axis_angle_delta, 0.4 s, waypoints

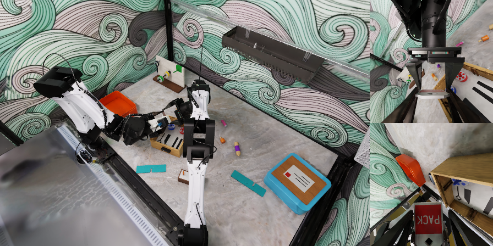R 301 126 123, -47 67 -58, -13 -70 -70, 68. L 264 113 149, 98 1 -18, -12 -70 -71, 55. Camera -96 -360 821, 46 44 -77, 69 -72 0

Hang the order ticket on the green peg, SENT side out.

right position: 1.7 -2.1 1.7; rotation: 0.07 -0.37 -0.93 0.3; gripper: 6.9
left position: -0.1 0.3 -0.2; rotation: -0.35 0.90 -0.26 2.3; gripper: 4.5
